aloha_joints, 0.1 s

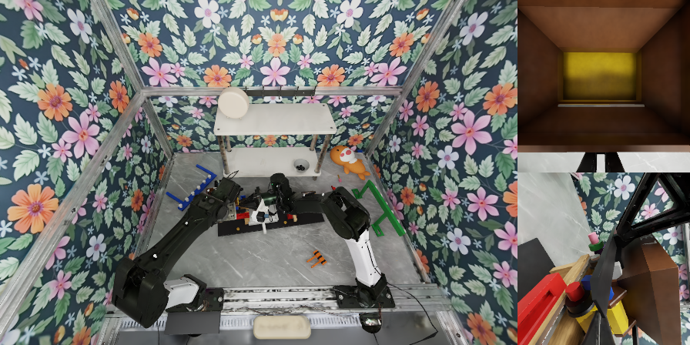R joints 39 128 77 33 -56 -87, 333 144 128, -13 98 -18, 32 21 92, 0. L joints -27 73 60 -55 -13 -32, 271 212 167, 42 6 -90, 13 -99 0, 9. Camera -125 84 908, 63 -1 -78, -2 -100 0
[-0.474, 1.266, 1.039, -0.960, -0.233, -0.563, 0.10, 0.688, 2.234, 1.337, 0.572, -0.985, -1.511, 0.00]

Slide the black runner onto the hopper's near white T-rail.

[-0.475, 1.268, 1.036, -0.956, -0.235, -0.567, 0.00, 0.684, 2.236, 1.337, 0.575, -0.987, -1.509, 0.00]
